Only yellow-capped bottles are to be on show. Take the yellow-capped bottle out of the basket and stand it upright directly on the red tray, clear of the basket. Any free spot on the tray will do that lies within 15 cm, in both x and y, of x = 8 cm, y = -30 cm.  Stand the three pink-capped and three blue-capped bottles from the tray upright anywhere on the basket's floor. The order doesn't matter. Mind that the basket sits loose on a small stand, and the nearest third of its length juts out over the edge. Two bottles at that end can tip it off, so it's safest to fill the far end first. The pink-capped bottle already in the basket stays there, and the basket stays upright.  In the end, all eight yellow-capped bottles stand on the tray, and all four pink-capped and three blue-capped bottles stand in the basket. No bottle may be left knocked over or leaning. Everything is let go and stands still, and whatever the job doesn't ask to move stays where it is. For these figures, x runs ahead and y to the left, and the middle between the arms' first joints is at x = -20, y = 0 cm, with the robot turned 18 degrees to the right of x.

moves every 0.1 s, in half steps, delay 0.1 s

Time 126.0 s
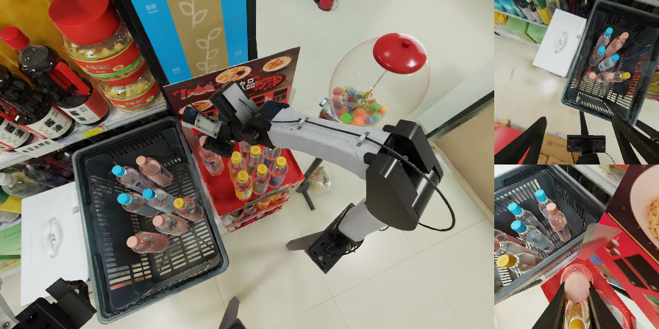C569 R471643323436575513522502598028 L426604230470590532573500569092

R501332506513500523490
R493358510519500529490
R499348504517502525490
R509328494511510519490
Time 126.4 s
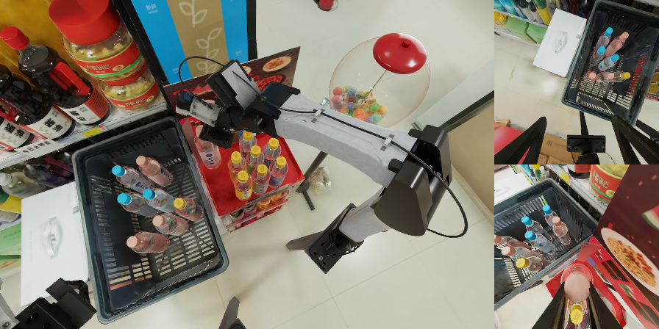C569 R472630323435574514523501597028 L426604230470590532573500569092

R505340496512508522490
R502320497516514527490
R505358489512510522490
R510346478509518518490
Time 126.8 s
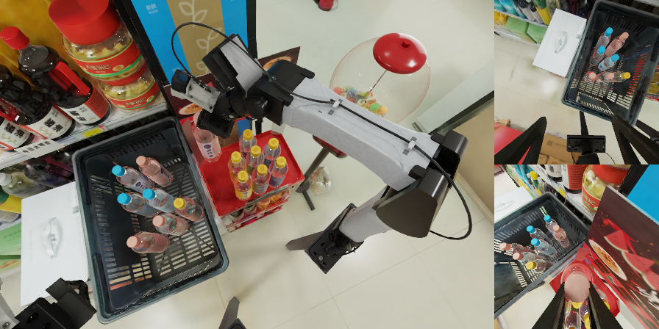C569 R473616323436574519529501596028 L426604230470590532573500569092

R513334470509524518490
R510354478509520518490
R488358471509520523490
R478370454506522516490
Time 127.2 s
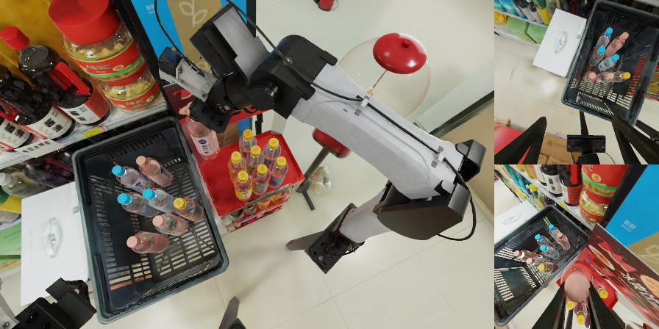C569 R473599319437573525537500593028 L426604230470590532573500569092

R458394444504522515490
R442416447505520518490
R443438455503522517490
R447462467502526511490
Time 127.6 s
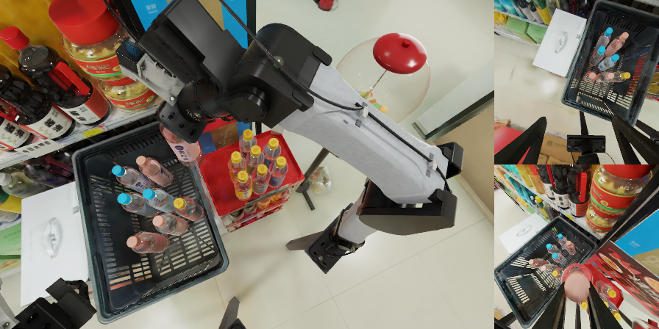C569 R464589308437572528542501591028 L426604230470590532573500569092

R446470474503528514490
R443472477504528515490
R469466492506524516490
R479482506506526513490
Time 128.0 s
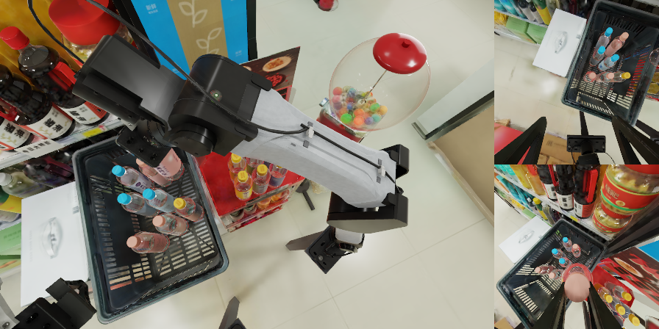C569 R452592300440574532549501587028 L426604230470590532573500569092

R483496515506528513490
R473516518507532512490
R477544521506534506490
R485564526503538502490
